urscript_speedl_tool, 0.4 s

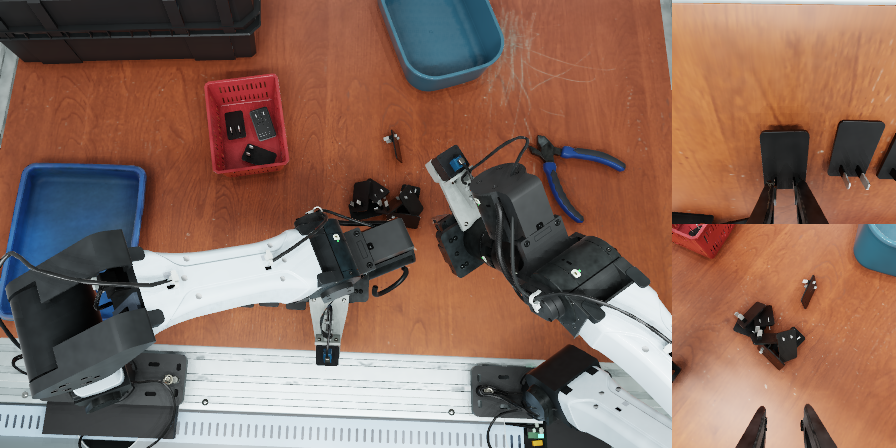R 159 723 206, -32 82 48, 84 0 55, 26. L 4 823 139, 3 99 10, -100 3 3, 14. Camera 855, 2 96 26, 100 -2 0

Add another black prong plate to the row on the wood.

speedl(in_tool([0.000, 0.000, 0.000, 0.00, 0.00, 0.00]), a=5) # right
rq_move(185) # right
speedl(in_tool([0.001, -0.001, -0.001, 0.02, 0.00, -0.01]), a=5) # left
rq_move(235) # left
